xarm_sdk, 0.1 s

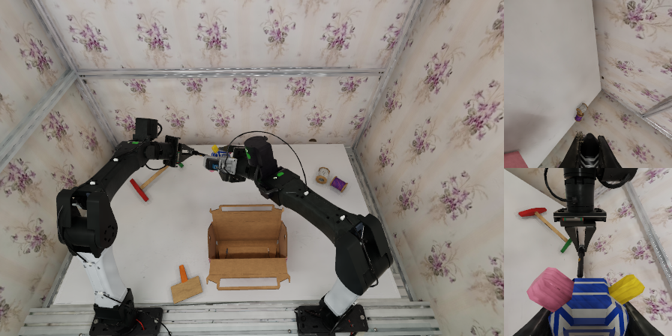R 394 28 299, 61 72 -33, 62 -18 77, 60. L 508 156 213, 53 -62 -58, 64 -16 75, 16. Camera -141 -57 885, 65 -1 -76, -1 -100 1
right.set_servo_cartesian([393.6, 28.0, 298.9, 113.0, -33.6, 126.6])
right.set_gripper_position(553)
left.set_servo_cartesian([507.5, 155.9, 213.3, 127.9, 18.6, 54.1])
left.set_gripper_position(145)

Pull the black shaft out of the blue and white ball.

right.set_servo_cartesian([380.6, -12.8, 297.7, 122.8, -43.0, 111.8])
right.set_gripper_position(175)
left.set_servo_cartesian([506.6, 150.0, 203.7, 126.4, 5.1, 42.4])
left.set_gripper_position(1)
